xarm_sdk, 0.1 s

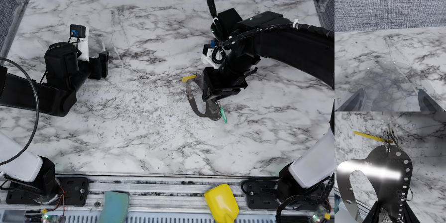R 241 -116 91, -7 30 -95, 29 -91 -31, 32. L 386 226 94, 92 -13 -38, -14 -99 0, 78. Camera -136 -7 707, 47 1 -88, 2 -100 -1
right.set_servo_cartesian([240.7, -115.9, 91.1, -161.9, -1.3, 17.0])
right.set_gripper_position(292)
left.set_servo_cartesian([385.6, 226.0, 93.6, -179.7, -67.8, -8.5])
left.set_gripper_position(704)

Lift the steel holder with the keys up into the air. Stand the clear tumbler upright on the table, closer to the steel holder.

right.set_servo_cartesian([240.3, -115.8, 111.3, -156.4, -4.8, 20.9])
right.set_gripper_position(0)
left.set_servo_cartesian([387.1, 197.8, 90.6, -180.4, -66.9, -11.2])
left.set_gripper_position(606)
